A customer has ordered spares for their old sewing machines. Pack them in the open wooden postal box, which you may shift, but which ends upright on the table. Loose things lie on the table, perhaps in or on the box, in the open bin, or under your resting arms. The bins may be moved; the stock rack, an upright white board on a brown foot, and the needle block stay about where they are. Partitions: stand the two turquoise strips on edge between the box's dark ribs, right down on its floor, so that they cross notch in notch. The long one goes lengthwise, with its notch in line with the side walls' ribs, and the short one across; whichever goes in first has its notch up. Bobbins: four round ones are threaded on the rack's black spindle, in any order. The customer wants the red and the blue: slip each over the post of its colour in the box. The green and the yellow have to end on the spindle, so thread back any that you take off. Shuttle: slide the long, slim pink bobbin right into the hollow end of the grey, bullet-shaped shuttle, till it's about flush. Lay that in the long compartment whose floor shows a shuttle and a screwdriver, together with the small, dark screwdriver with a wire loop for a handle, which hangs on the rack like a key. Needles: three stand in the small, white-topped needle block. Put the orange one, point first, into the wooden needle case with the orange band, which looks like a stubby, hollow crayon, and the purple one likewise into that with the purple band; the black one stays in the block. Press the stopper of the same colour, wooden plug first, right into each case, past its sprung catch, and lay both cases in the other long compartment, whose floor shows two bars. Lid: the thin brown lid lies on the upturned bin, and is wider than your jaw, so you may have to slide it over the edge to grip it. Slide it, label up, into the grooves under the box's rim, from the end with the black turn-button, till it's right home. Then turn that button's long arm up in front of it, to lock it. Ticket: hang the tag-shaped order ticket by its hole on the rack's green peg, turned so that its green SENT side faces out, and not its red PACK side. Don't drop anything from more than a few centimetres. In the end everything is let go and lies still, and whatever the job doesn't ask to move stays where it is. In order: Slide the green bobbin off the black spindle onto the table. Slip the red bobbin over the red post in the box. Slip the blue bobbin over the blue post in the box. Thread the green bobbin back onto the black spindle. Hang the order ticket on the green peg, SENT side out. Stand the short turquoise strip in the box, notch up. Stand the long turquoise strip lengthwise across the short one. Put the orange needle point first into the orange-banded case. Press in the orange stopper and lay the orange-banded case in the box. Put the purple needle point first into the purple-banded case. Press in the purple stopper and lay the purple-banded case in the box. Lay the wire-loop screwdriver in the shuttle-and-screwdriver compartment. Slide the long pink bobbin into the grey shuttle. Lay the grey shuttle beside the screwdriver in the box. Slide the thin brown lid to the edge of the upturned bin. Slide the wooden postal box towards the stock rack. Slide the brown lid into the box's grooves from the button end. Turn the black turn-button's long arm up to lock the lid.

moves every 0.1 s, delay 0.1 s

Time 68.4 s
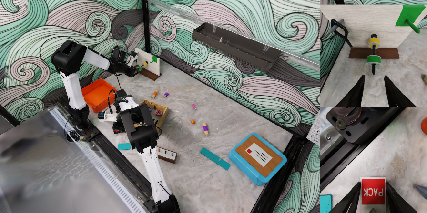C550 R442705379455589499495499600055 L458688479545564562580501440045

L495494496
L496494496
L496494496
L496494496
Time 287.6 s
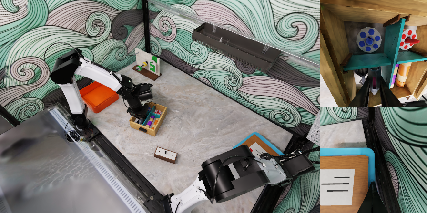C550 R628690319552577537558500419000 L476700388522597498590479462022

R496499506 L499500500500500500507
R494499510
R492499512
R489499512
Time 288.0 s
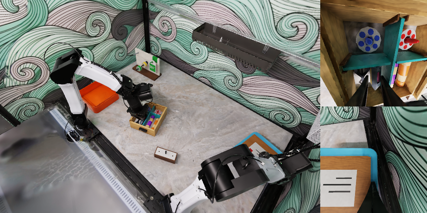C550 R628690322553577537559498419000 L477700388522597498590478462029

R487499512
R485499512501501502500 L496493499500500502500
R483499512501501503500 L494485499
R483500512501501503500 L493473499499500503500
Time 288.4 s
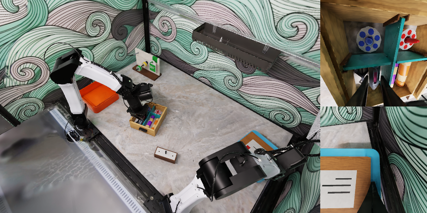C550 R626690326554576537559497419000 L476699388521598498590479462029

R484500510501501503500 L493463499
R487500506501501504500 L489457503503500503500
R490499503501501504500 L485460506506500504500
R491500501501501504500 L482472507506500506500
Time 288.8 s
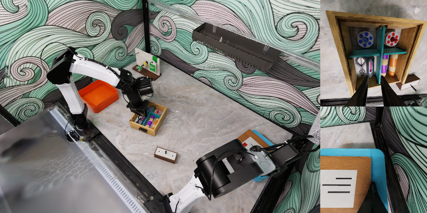C550 R624690328554576537559497419000 L477689389522597498590479462029

R491500500501501504500 L479483512509499508500
R491500500501501504500 L478489515511499508500
R491500500500500503500 L482491514510500506500
R491500500500500503500 L484493513510500505500
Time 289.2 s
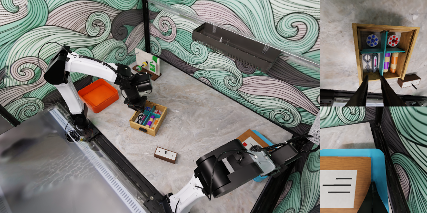C550 R624690328554576537558498419000 L474684391517599504591486462029

R493500500 L486495512510501505500
R496499499 L486497512509501505500
R498499499 L487498511509501504500
L488498510508501504500
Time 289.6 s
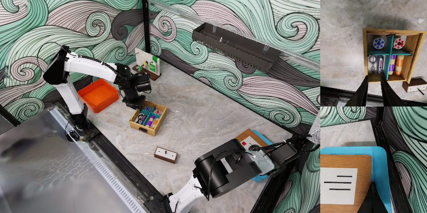C550 R622690328552577537558499419000 L471684394513599511592492462029

L487501509507501504500
L486503508507501505500
L486504507506502505500
L486504506505502504500
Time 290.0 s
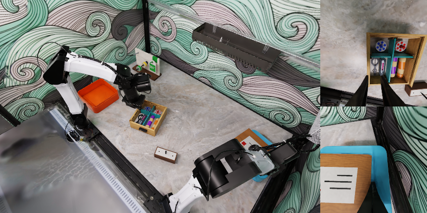C550 R622690328552577537558500419000 L470684396512598515592495462029

L488503504504502504500
L489502504504502503500
L491500504504502502500
L491500503504502502500
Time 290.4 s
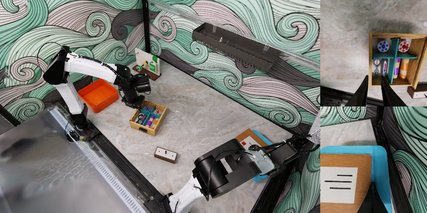C550 R622690328552577537558500419000 L469685396510598516592497462029

L493500503503501502500
L495499502
L496500501
L497501500
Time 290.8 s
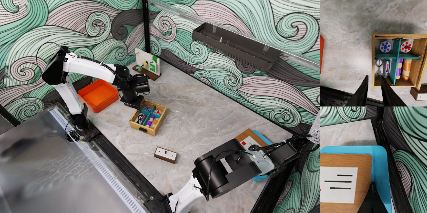C550 R622690328552577537558500419000 L467685397509598519592499460029

L498501500
hold
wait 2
L500506500
L501511501
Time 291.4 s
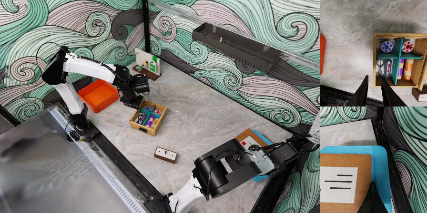C550 R622690328552577537558500419000 L467685397508598519592500460029

L502516501
L505516502
L506513501
L507512501
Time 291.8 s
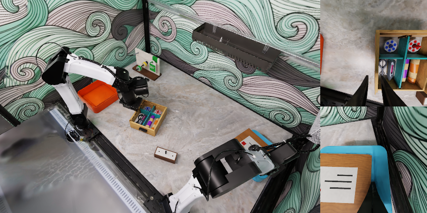C550 R622690328552577537558500419000 L465689397507598519592501460029

L507513501
L506514501
L505513501
L505512501
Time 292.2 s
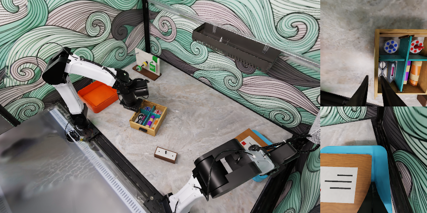C550 R622690328552577537558500419000 L466691397508598519592500460029

L505513501
L504513501
L504511501
L505508501
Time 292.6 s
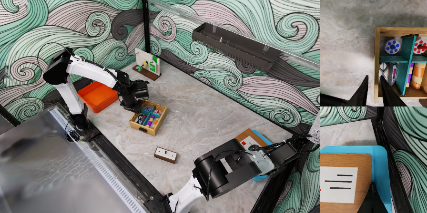C550 R622690328552577537558500419000 L466693397508598519592500460029

L505506501
L504506501
L503505501
L502503500
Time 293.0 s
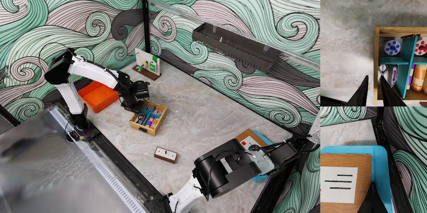C550 R622690328552577537558500419000 L467695397508598519592500460029

hold
hold
hold
hold
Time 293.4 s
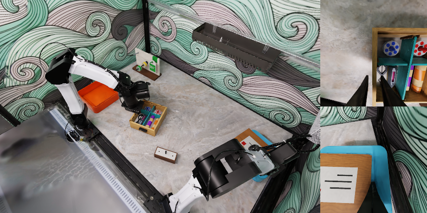C550 R622690328552577537558500419000 L467695397509598519592499460029

L499501500500500501471
L499500500500500501471
L499500500500500500489
L499500500500500500493
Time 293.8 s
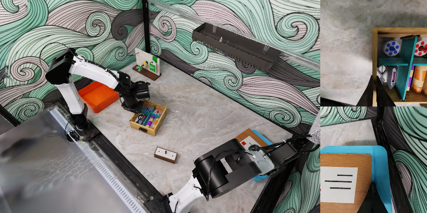C550 R622690328552577537558500419000 L467695397509598519592500460008

L499500500500500500493
L499500500500500500493
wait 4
L503500508499502500493
L507499516499504500493
L513499526500506500493
L518498533500507499493
L521498538501507499493
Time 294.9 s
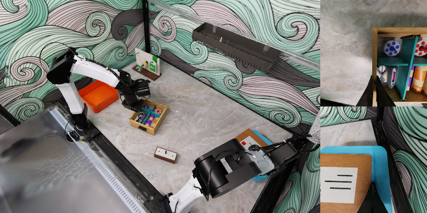C550 R622690328552577537558500419000 L468695402508598517589500455008

L522498540501508498493
L524497541502509498493
L525497542503509497493
L526497542503508497493
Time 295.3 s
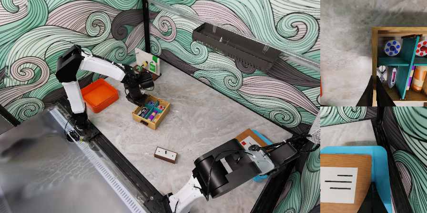C550 R622690328552577537558500419000 L472695412509599515585500448008

L526497543503508497493
L527497545504508497493
L527497546504508496493
L527497546504508496493
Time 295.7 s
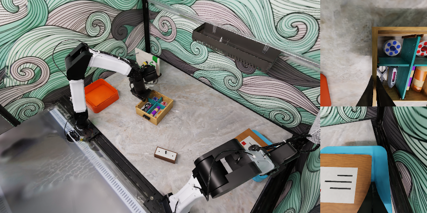C550 R622690328552577537558500419000 L476695420509599513582500442008

L500500500500500500493
L500500500
L491500486501497500493
L491501487
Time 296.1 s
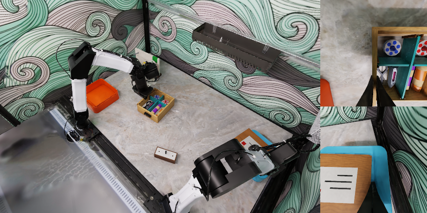C550 R622690328552577537558500419000 L477694424511598514581500441008

L493502489498498501493
L496501492
L496501492
L496501492
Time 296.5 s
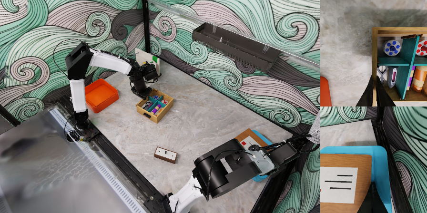C550 R622690328552577537558500419000 L476695423510598515582500443008

L496496492
R501499500 L495492492
R500499502 L498489496498501502493
R498499503 L501486501498502501493
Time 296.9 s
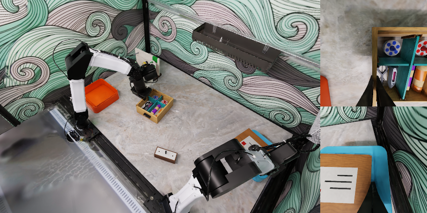C550 R622690328552577537558500419000 L476695422510598515582500443008

R498499505 L507485512498504501493
R497499506 L512486522499507501493
R496499507 L519488531499509500493
R495499508 L523491537500509498493
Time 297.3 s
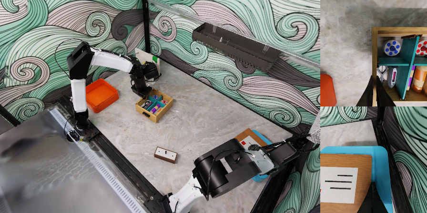C550 R621690329552577537559500419000 L476693425506599511579502439008

R495499507 L526492540501508497493
R495500506 L526492542502508496493
R496500504 L525491543503507496493
R497500502 L524491544503507497493
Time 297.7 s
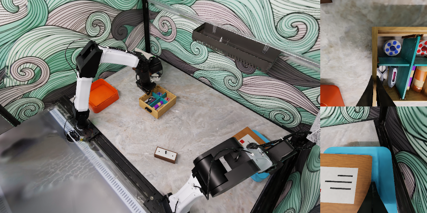C550 R620690331551577538559500419000 L482693434507599508573500432008

R498499501 L523490543503506497493
R498499501 L522490540504505496493
R498499501 L518490536504504496493
R498499500 L513490527503502496493
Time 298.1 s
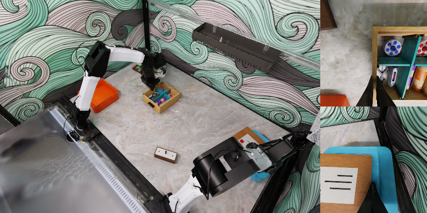C550 R620690331552577537559500419000 L487694443507599507568500427008

L512490525503502496493
L512492524503501496493
L513492525504501495493
L512495523504500495493
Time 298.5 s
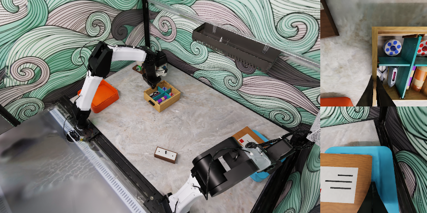C550 R620690331552577537558500419000 L488694446507600506566500425008

L511498521504499495493
L510499520504498495493
L510502519504498495493
L510504519504498495493
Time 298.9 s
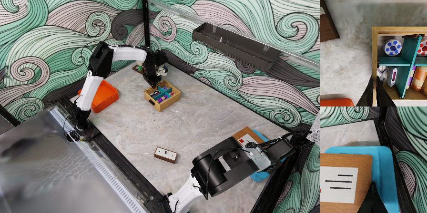C550 R620690331552577537558500419000 L488694446507600506565500424008

L510504519504497495493
L509504518504497496493
L508503517503497496493
L507503516503497496493
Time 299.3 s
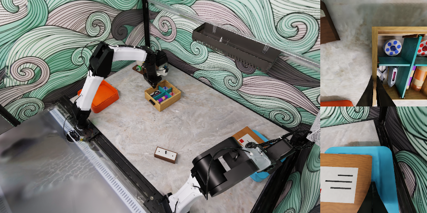C550 R620690331552577537558500419000 L489694447508599507564500424008

L508503516503497496493
L507503516503497496493
L507502515503497497493
L505501513502497497493
